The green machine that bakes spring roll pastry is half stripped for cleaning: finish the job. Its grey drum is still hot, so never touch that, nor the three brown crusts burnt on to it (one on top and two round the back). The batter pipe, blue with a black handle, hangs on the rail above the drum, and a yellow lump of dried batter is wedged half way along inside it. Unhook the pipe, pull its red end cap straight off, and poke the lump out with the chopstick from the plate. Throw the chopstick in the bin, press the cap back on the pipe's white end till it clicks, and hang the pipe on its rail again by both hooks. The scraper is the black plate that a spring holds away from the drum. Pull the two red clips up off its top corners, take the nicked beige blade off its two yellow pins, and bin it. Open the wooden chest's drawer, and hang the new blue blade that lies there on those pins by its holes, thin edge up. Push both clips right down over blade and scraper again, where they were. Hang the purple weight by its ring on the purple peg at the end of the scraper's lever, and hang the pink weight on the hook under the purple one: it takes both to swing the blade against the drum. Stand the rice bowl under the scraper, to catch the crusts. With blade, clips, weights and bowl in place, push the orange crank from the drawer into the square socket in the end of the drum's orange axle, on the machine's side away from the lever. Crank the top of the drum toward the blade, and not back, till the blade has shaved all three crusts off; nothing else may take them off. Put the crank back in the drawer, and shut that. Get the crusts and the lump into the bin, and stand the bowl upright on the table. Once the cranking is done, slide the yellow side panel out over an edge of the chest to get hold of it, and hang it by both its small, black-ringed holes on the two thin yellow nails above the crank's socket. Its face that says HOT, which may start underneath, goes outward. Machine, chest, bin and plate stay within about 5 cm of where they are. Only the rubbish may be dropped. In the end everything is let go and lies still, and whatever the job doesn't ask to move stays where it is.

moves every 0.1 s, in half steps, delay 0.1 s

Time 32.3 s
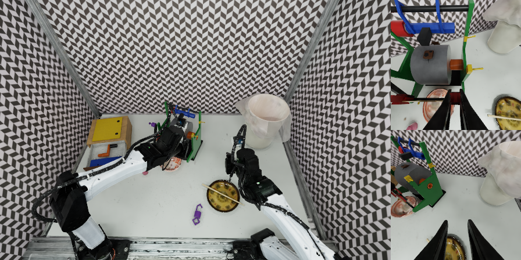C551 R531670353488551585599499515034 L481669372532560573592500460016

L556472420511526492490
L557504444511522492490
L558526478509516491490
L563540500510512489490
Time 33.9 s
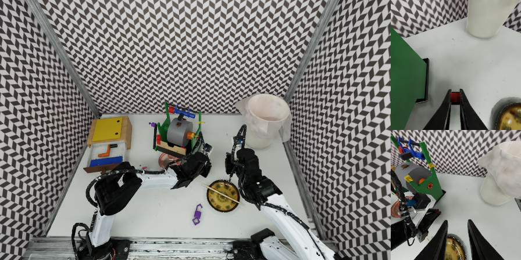C551 R531670353488551585599499515034 L509704367548554569581502442016

L554498505506510487490
L541512498504510491490
L534514495502508492490
L532514494502508492490
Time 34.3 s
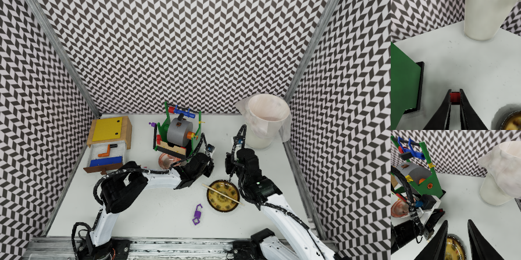C551 R531670353488551585599499515034 L513706369550551570580501441016

L529518492501508494490
L527516491501508494490
L525516490501508494490
L523518489500506496490
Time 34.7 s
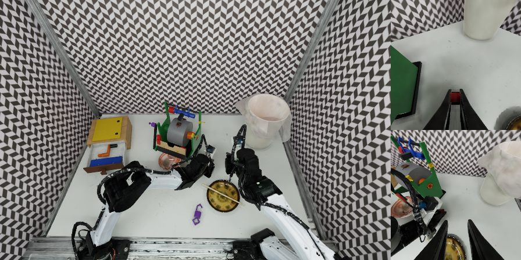C551 R531670353488551585599499515034 L514708369551550570580501440016

L521524488500506496490
L520524487499506497490
L518520487499506497490
L515516487498506499490
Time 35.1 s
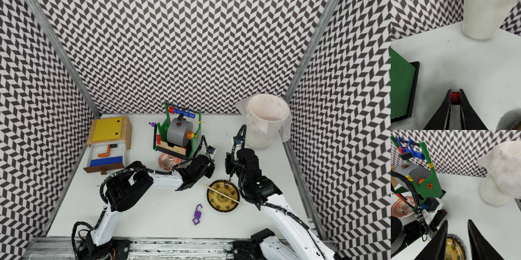C551 R531670353488551585599499515034 L514710370552549570580500440016

L515512487498506499490
L515514487498506499490
L515514487498506499490
L513512487498506499490
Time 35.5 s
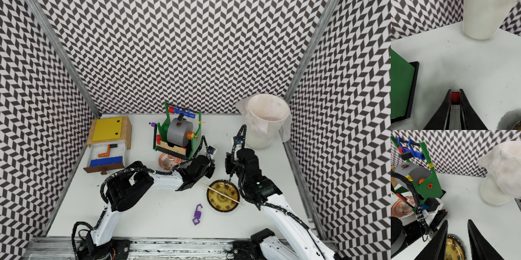C551 R531670353488551585599499515034 L515710369552549570580500440016

L512508490
L506500496
hold
hold
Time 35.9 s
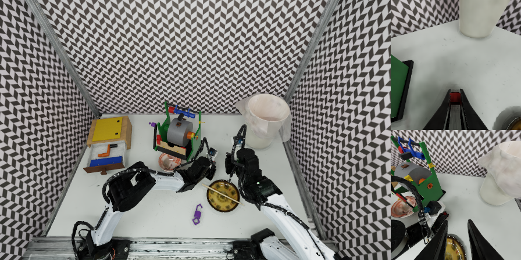C551 R531670353488551585599499515034 L516712368554549568579499438016

L499500502500500500526
L499500502500500500526
L499500502500500500521
hold
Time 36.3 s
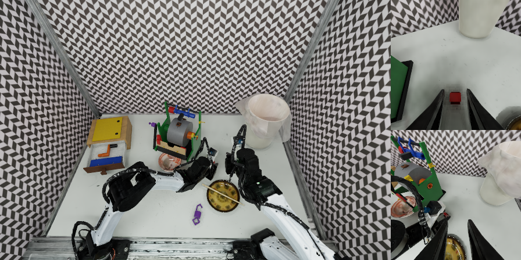C551 R531670353488551585599499515034 L517711368555549568578499438040

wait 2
L486486488
L475470474
L458454459
L453422452
L448398456507498490500
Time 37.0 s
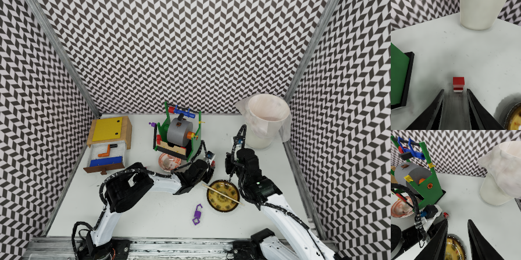C551 R531670353488551585599499515034 L511714363553553566578501437040

L441400461507496490500
L430418465506496492500
L446444478504496496500
L444448478503496495500
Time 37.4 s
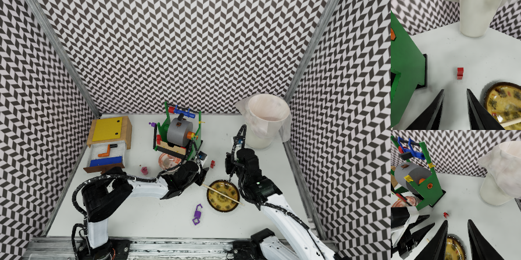C551 R531670353488551585599499515034 L503702357555549567577499437040

L439444478504496496500
L424438469504496496500
L441442479504496496500
L438442485502496496500
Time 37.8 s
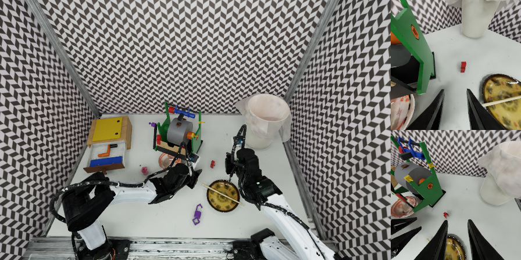C551 R531670353488551585599499515034 L494696352556548568578499437040

L431452486
L413456481499496502500
L434462485
L438462498498494504500
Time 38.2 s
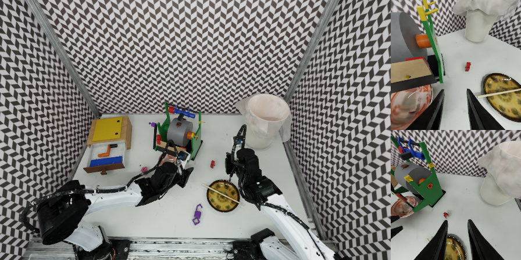C551 R531670353488551585599499515034 L485688350555545570579498439040

L435468510495492506500
L417464519493490510500
L436466512495492506500
L445462521495494506500
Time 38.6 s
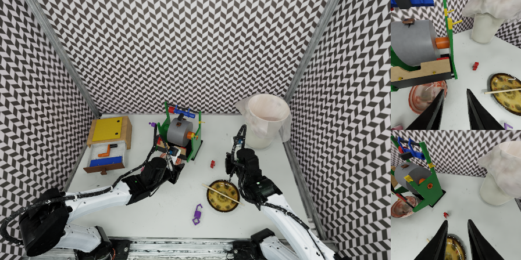C551 R531670353488551585599499515034 L474684353550548572583499444040

L450462533492492507500
L441452546492490507500
L453456537496492504500
L453460532494494504500
